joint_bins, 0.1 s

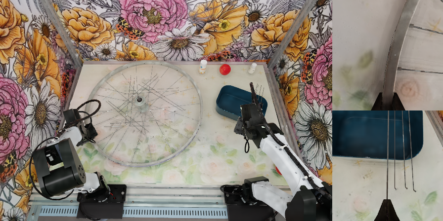R joints 10 63 41 -39 18 28, 268 -309 126, 51 -23 -83, -39 -92 1, 1. L joints 23 82 34 -19 2 -10, 261 414 24, 37 12 -92, 53 -84 10, 13. Camera -124 29 928, 51 1 -86, 2 -100 -1

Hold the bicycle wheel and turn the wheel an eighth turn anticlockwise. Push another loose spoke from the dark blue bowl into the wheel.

128 129 128 127 129 128 0 128 128 128 128 128 128 21
